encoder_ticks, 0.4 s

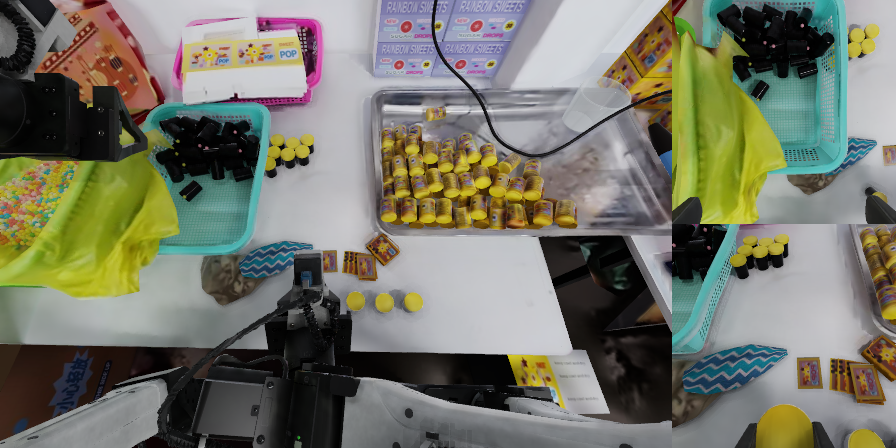R joints 85 88 52 -38 56 75, 163 47 125, 84 9 -54, 7 -100 -6, 31. L joints 14 78 98 -83 7 12, 281 278 304, 47 0 -88, 0 -100 0, 94. Camera 57 0 554, 44 2 -90, 2 -100 -2
3015,3047,2636,1621,2684,2898,31,2203,2934,3168,1100,2122,2185,94

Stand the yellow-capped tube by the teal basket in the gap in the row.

3038,3071,2661,1485,2723,3010,25,2203,2934,3168,1100,2122,2185,94
